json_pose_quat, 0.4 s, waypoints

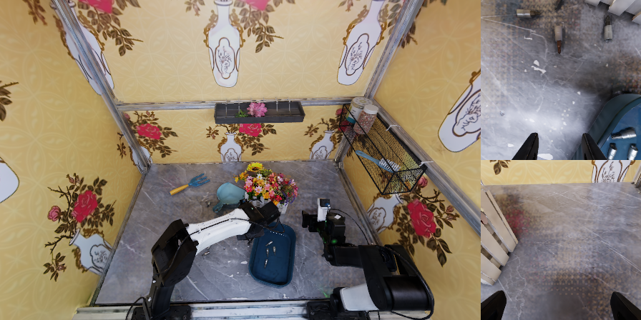R 350 -307 83, 90 1 -43, 0 -100 -3, 93. L 269 -2 95, 33 11 -94, 19 -98 -5, 38. Camera -104 13 892, 70 0 -71, -2 -100 -2
{"right": {"position": [0.350, -0.307, 0.083], "rotation": [0.013, -0.846, 0.011, -0.534], "gripper": 0.093}, "left": {"position": [0.269, -0.002, 0.095], "rotation": [0.041, -0.980, -0.088, -0.172], "gripper": 0.038}}

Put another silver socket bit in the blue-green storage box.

{"right": {"position": [0.350, -0.306, 0.084]}, "left": {"position": [0.356, 0.024, 0.043], "rotation": [0.031, -0.960, -0.127, -0.249]}}
